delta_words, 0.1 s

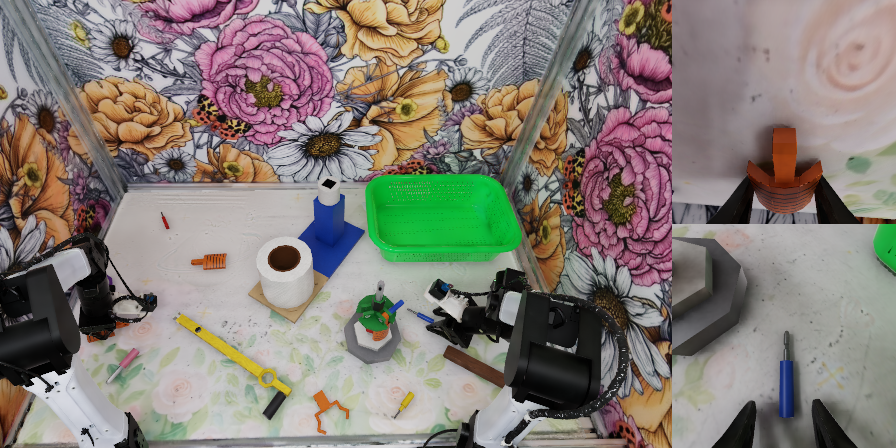R 229 856 440, -62 70 36, 51 0 86, 41. L -526 860 424, -24 97 -9, 31 -1 -95, 43. Camera 876, 0 76 65, 100 0 0

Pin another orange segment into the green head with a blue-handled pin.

R right 3 down 5 away 1 tipnear 1 tipright 1 close 1 L tipaway 0 close 43
